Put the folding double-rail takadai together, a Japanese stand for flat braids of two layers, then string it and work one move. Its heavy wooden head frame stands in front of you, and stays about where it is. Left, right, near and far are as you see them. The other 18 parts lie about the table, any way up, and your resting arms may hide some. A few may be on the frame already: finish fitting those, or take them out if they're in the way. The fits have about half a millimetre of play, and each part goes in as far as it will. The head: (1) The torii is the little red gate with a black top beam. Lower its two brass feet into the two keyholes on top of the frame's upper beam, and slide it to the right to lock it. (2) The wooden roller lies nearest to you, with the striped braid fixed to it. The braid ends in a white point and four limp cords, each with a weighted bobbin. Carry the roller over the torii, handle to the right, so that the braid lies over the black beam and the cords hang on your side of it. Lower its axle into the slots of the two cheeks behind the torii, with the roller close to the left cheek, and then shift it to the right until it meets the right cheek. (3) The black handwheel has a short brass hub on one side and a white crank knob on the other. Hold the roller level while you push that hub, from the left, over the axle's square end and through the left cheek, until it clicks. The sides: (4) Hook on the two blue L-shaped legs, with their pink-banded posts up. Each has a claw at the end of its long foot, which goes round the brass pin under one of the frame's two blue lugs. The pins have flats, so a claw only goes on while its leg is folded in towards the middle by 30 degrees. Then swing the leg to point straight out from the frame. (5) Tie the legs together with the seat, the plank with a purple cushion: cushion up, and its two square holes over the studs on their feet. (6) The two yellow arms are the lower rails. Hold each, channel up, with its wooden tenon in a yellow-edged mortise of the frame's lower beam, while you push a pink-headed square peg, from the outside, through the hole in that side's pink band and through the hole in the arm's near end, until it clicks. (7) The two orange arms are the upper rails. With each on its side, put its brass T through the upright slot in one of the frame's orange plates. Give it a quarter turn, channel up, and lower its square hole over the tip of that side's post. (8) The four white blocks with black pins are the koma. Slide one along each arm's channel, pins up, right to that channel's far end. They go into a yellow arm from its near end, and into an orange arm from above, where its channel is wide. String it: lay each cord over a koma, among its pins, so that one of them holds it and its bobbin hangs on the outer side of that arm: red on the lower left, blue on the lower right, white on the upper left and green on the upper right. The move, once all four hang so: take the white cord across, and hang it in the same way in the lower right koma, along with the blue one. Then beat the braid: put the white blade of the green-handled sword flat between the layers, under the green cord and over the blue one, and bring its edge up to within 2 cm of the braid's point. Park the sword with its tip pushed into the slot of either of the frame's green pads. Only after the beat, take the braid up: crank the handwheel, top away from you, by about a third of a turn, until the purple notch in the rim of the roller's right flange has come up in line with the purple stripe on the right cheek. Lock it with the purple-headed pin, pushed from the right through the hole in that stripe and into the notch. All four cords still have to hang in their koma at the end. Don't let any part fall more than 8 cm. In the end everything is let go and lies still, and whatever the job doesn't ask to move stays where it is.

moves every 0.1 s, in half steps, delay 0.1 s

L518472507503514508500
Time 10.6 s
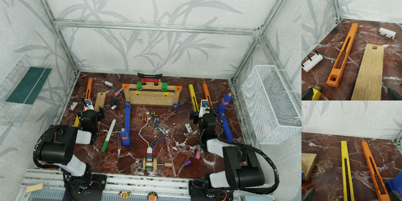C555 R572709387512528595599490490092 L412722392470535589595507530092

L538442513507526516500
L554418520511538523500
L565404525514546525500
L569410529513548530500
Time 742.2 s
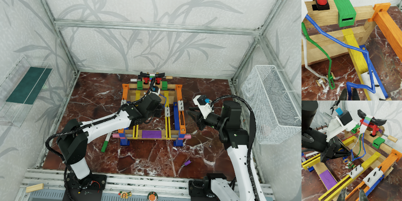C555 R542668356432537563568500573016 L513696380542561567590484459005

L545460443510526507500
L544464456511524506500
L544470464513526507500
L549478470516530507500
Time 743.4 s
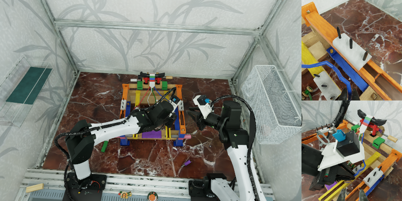C555 R542668356432537563568500573016 L531697369557558558572499430005

L510540493504504496500
L508528494503504494500
L508518494
L504520493
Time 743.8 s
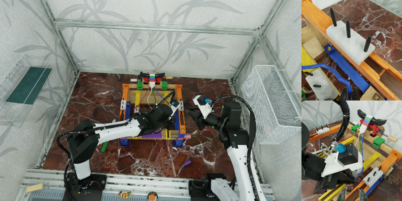C555 R542668356432537563568500573016 L531702369558557558571499430005

L504524493
L503528492
L500534492
L499540490
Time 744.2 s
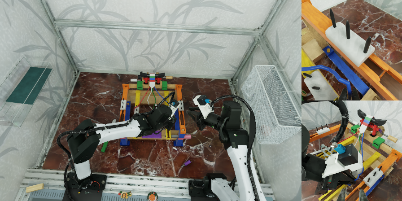C555 R542668356432537563568500573016 L532702370559555559571498430005

L499542490
L496540490497502506500
L494540489496502507500
L493540487494502509500
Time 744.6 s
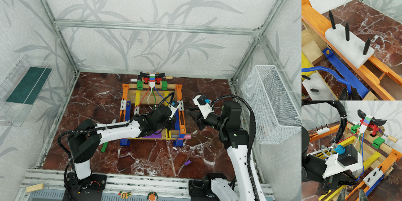C555 R542668356432537563568500573016 L533702370560553559571498430005

L493540487494502509500
L493540487494502509500
L493540487494504509500
L493540487494502509500
L493540487494502509500
L493540487494502509500
L493540487494502509500
L493540487494502509500
L493538487494502509500
L493538487494502509500
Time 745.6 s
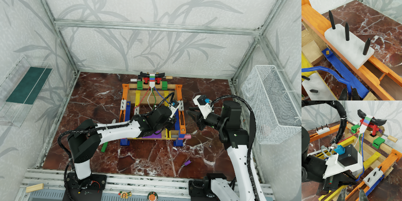C555 R542668356432537563568500573016 L533703370561553560571498430005

L493538487496502510500
L493536487496502510500
L491536486494502511500
L490536487494502511500
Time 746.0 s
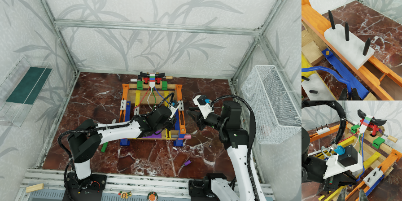C555 R542668356432537563568500573016 L533703370561552560571498430005

L490536487494502511500
L493522484482494504500
L494508480470484499500
L497496477459476493500
L498484476455472489500
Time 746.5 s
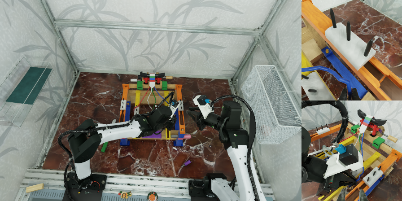C555 R542668356432537563568500573016 L533703369559556558574491434005

L498474479453468485500
L500466483456466482500
L500472486457464478500
L499484487459462476500
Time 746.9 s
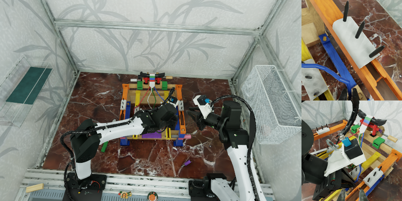C555 R542668356432537563568500573016 L533701367554564554582473450005

L497494486459462476500
L499496487459462473500
L503494489463466475500
L506492489467468473500
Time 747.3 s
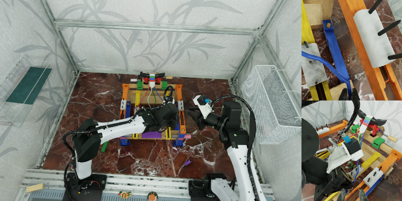C555 R542668356432537563568500573016 L532704366550570551587459472005

L507494493477478480500
L507496496487486484500
L506498497493492490500
L504496499497496492500
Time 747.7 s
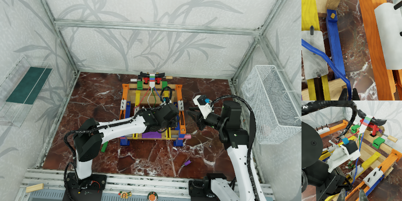C555 R542668356432537563568500573016 L532706365550572549586452484005

L504500499499498493500
L504504499500498494500
L506504500500498494500
L508504500501498493500
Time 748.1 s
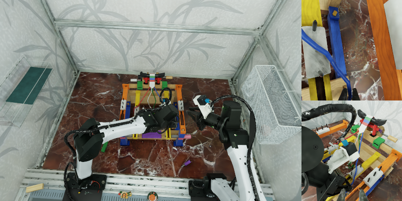C555 R542668356432537563568500573016 L532708365549572549586452485005

L507498501501498493500
L506492500501498493500
L506488500501500493500
L506486500501500493500
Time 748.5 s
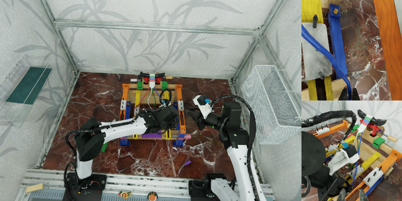C555 R542668356432537563568500573016 L532709365549572549586451485005

L506486500
L506486500
L506486500
L506486500
L504488499
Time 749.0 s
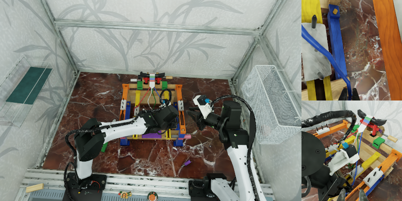C555 R542668356432537563568500573016 L532709365550572549586450485005

L503490500
L501490499
L501490499
L501490499
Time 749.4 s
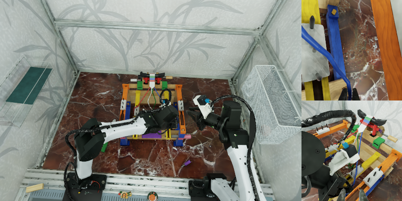C555 R542668356432537563568500573016 L533709365551571549585450485005

L501490499
L500490497
L501490499
L500490497
L501490499
L501490499
L501490499
L501490499
L501490499
L501490499
L501490499
L501490499
L501490499501500499514
L501490499501500499511
L500492500501500499506
L500492500
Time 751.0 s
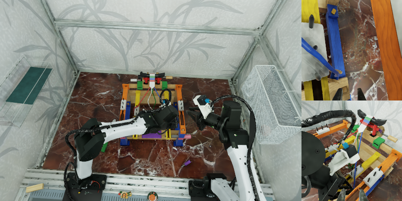C555 R542668356432537563568500573016 L533709365551571549585449485017

L499492501
L499490501
L499490501
L499492501
